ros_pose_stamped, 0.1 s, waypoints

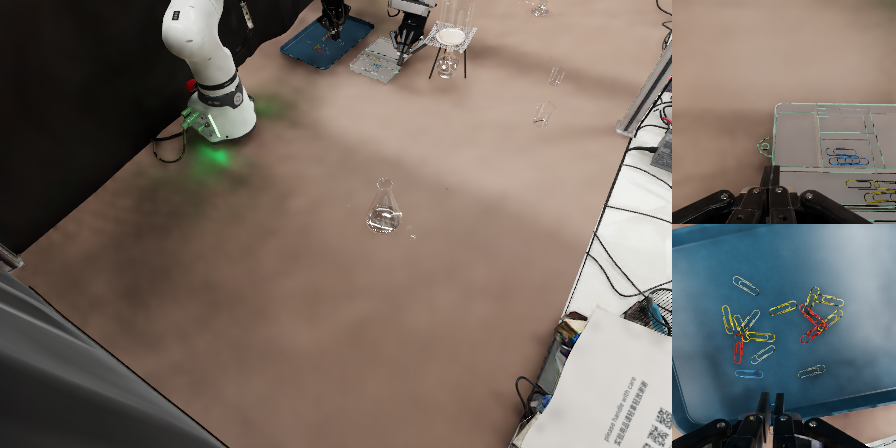R 62 -56 61, 1 0 -100, 26 96 0, 7. L 300 -40 28, 0 -64 -77, -100 1 0, 2. Camera 845 -1142 900, -36 44 -82, 83 55 -7
right_pose: {position: {x: 0.0618, y: -0.0559, z: 0.0610}, orientation: {x: 0.132, y: 0.991, z: 0.000, w: 0.007}}
right_gripper: {position: 0.0072}
left_pose: {position: {x: 0.2996, y: -0.0401, z: 0.0276}, orientation: {x: 0.663, y: -0.667, z: 0.240, w: 0.241}}
left_gripper: {position: 0.0021}

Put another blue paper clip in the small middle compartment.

right_pose: {position: {x: 0.0730, y: -0.0546, z: 0.0660}, orientation: {x: 0.141, y: 0.990, z: 0.002, w: 0.000}}
right_gripper: {position: 0.0069}
left_pose: {position: {x: 0.3000, y: -0.0399, z: 0.0282}, orientation: {x: 0.661, y: -0.669, z: 0.241, w: 0.241}}
left_gripper: {position: 0.0000}
